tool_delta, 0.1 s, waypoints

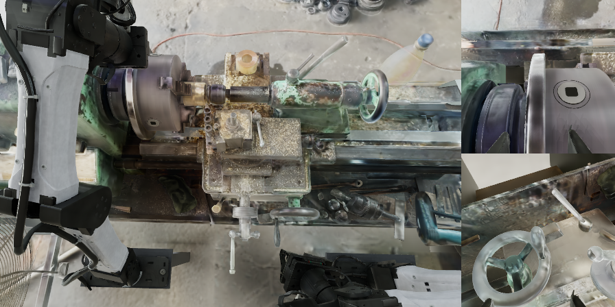R 132 663 -20, -22 86 47, -94 -32 15, 50. L -197 478 359, 0 89 46, 100 1 -2, 40. Camera 1709, -1 95 31, 100 1 0

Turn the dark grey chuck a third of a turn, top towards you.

R506499502496496490499 L502500500499502500499
